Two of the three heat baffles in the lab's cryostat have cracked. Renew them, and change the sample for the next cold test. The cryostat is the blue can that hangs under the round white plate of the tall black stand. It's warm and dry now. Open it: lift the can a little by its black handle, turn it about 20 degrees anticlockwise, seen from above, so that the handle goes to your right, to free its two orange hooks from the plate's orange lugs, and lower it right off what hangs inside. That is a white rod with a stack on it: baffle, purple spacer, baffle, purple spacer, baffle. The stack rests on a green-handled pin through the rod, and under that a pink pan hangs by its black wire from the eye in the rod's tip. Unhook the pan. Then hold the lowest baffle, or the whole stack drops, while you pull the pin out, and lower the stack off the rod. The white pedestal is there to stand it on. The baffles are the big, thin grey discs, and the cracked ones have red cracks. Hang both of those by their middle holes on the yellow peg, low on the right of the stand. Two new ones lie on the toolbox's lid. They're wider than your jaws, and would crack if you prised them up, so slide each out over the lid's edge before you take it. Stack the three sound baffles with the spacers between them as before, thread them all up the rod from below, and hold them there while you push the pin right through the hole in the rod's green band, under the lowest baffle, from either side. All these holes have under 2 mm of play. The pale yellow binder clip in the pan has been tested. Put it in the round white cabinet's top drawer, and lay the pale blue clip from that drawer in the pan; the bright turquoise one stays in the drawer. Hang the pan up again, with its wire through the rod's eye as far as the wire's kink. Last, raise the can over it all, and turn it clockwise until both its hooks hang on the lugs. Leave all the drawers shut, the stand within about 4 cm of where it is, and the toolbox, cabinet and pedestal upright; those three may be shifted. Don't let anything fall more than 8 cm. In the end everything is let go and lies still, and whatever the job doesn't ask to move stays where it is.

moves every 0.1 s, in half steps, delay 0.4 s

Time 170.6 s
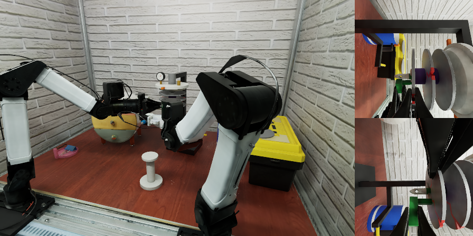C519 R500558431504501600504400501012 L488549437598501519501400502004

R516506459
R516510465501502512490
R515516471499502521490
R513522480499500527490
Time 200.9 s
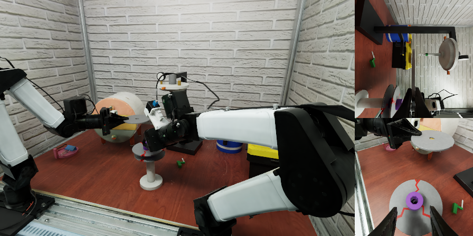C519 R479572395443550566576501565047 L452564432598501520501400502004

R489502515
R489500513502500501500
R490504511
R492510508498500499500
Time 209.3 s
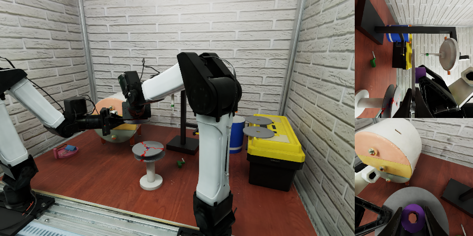C519 R461562437483549585598501518031 L452564432598502520501400502004

R498502499
hold
hold
hold
R500500498500500498514
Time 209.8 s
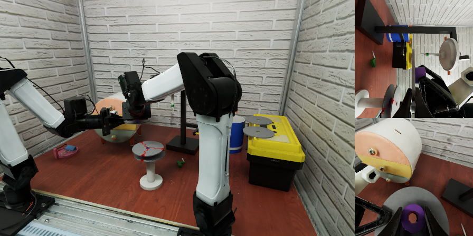C519 R461562437483549585598501519031 L452564432598502520501400502004

R500500500500500498510
R500500500500500498506
hold
hold
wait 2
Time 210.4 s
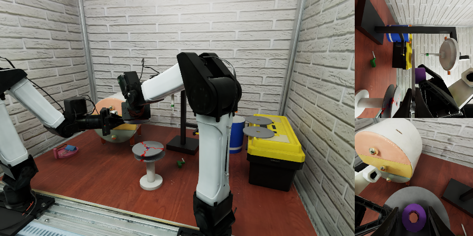C519 R461562436483549585598501519042 L452564432598502520501400502004

R504488491497500497500
R508478482495500495500
R507456478499496496500
R507432478506494499500
R510422473517480496500
R510416466525468494500
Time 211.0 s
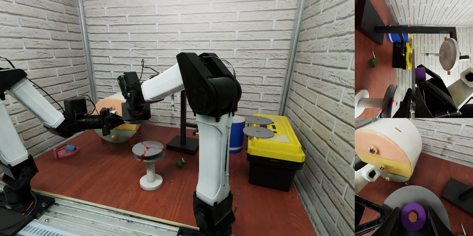C519 R461563436484551585598500519041 L452564432598502520501400502004

R519434460530458488500
R524460457529456484500
R524478465527458483500
R520482472525464485500
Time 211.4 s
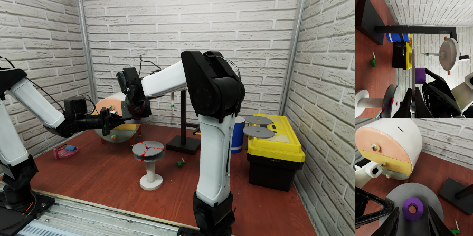C519 R462559433483551584597496522041 L452564432598502520501400502004

R514476474528462489500
R513474472530462488500
R516476473530462488500
R514476476532462488500
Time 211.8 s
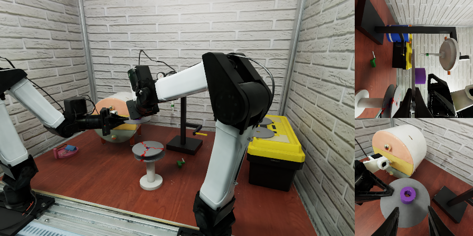C519 R467556427473544585591484538041 L452564432598502520501400502004

R511478477532462490500
R508480475531462490500
R510482475532462488500
R511482472536460487500
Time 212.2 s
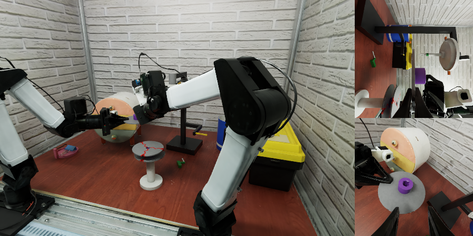C519 R472557424464539585583473548041 L452564432598502520501400502004

R510484473534462487494
R506482474532464488494
R506482474536462487500
R511488472538460486500
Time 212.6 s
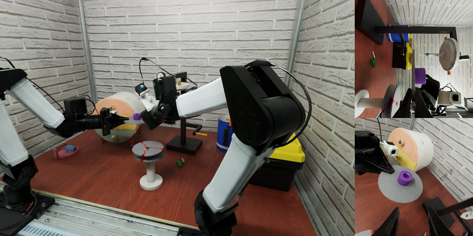C519 R476558422456535583575462555041 L452564432598502520501400502004

R511492470538462486500
R503488472534464487500
R502486468538462486500
R509488469541460483500
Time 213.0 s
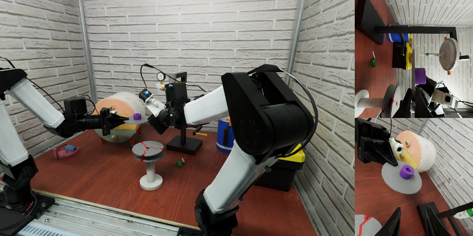C519 R480560420448529580562449559036 L452564432598502520501400502004

R511494468539464484494
R505494470536464487494
R502494467538462486495
R506500466539460484500
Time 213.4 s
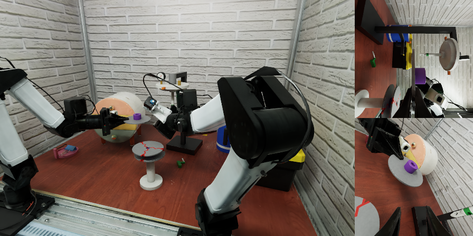C519 R484562419440524576550437559036 L452564432598502520501400502004

R509510469537464482494
R504512468533466483495
R502512467535464483500
R505512464537464482500
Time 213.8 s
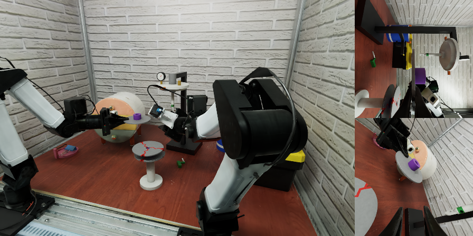C519 R488563417433518572538425554029 L452564432598502520501400502004

R508516465535464485500
R505516464533466485500
R503516462533464485500
R502516460535464485500
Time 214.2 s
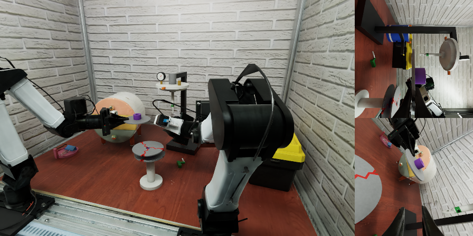C519 R491566416426515566525415547024 L452564432598502520501400502004

R505518462536464487500
R504522460536466487500
R502520458536466489500
R499516457539466490500
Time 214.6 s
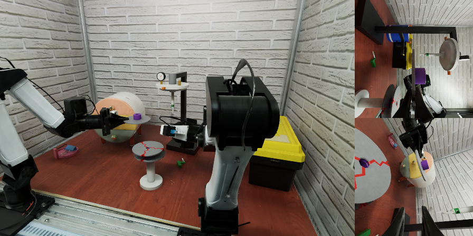C519 R494569414420512559513408536024 L452564432598502520501400502004

R497518455535466491500
R495518456531468494500
R495516458528470495500
R494516462522474496500
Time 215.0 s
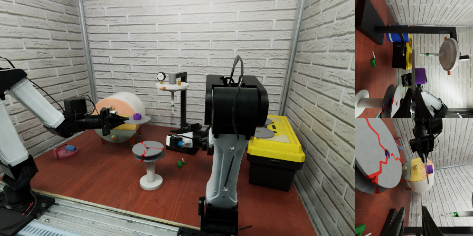C519 R496572412415510552503403523024 L452564432598502520501400502004

R498514468516480498500
R499514473510484499500
R500518477506486500500
R501516479503488503500
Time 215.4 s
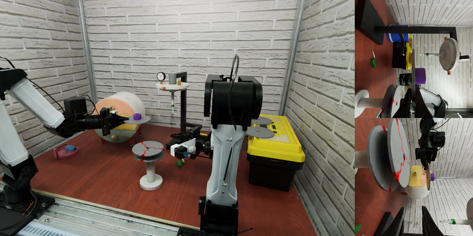C519 R497575409410507543497400509024 L452564432598502520501400502004

R499512480501488504500
R499504482501490504500
R497498480501490504500
R497498480499492504500
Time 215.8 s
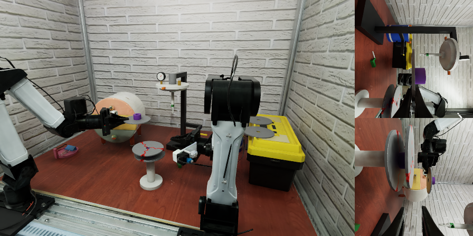C519 R497578408408506540494400503024 L452564432598502520501400502004

R497498482499492502500
R497500482497492503500
R497502482495494503500
R499496488
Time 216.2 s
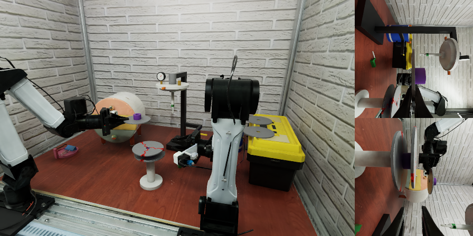C519 R497579408408506539494400502024 L452564432598502520501400502004

R498496492
R499498494
hold
hold
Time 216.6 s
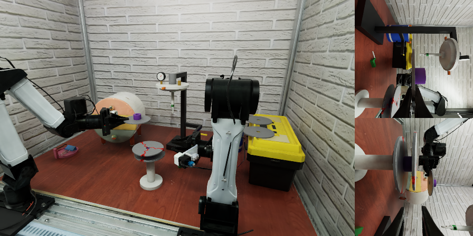C519 R497579406407505536495400503024 L452564432598502520501400502004

hold
hold
hold
R494496501502502500500
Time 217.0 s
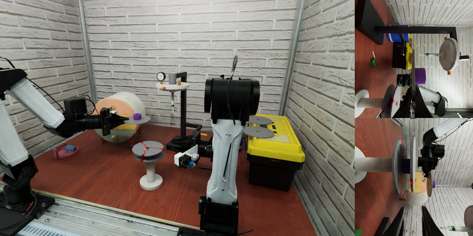C519 R497579405407505535496400503024 L452564432598502520501400502004

R488492501504504499500
R481494499504504499494
R477494498504504499494
R478496502504504499500
R483496504504506499500
R485494508506506499500
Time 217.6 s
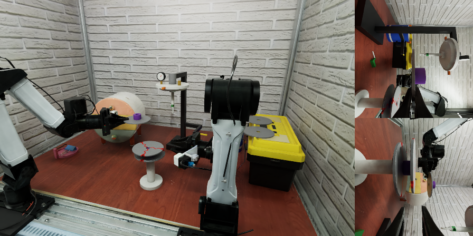C519 R496579404407505535496400504023 L452564432598502520501400502004

R488496509504506499500
R486498510504506499500
R486498510502506500500
R484500508502506500500
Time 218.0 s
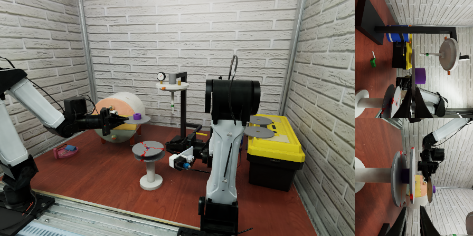C519 R492579403406504534497400503019 L452564432598502520501400502004

R484500508502508500500
R488502509501508498500
R490502509500506498500
R489502507
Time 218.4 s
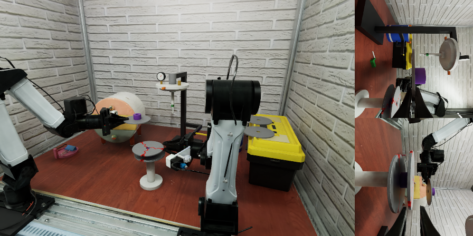C519 R490578402406504534497400502019 L452564432598502520501400502004

R486502503502502500500
R489502505
R496500507
R499502511
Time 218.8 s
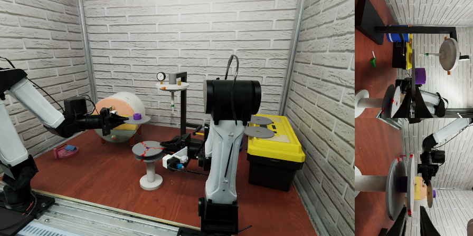C519 R488578402406504535496400503019 L452564432598502520501400502004

R501502510
R500504508
R500504508
R500504508
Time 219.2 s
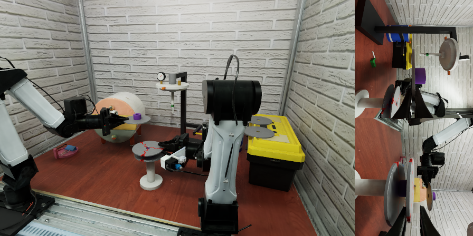C519 R486578401406504534496400502019 L452564432598502520501400502004

R500502506
hold
hold
hold
